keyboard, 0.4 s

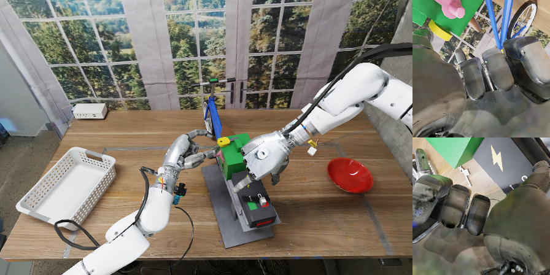R 130 584 409, -7 96 27, 98 1 22, 92, tips -51 -114 238, -50 -225 238, -11 -149 138, 9 -149 135, 27 -154 126. L 20 569 537, 87 30 40, -42 0 91, 41, tips -55 143 234, -55 193 234, -27 152 133, -6 155 129, 17 164 122. Camera 850, 0 71 70, 100 0 0

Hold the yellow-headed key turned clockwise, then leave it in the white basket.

R> d3 f1 s9 k2 q1 l1 z3 L> d1
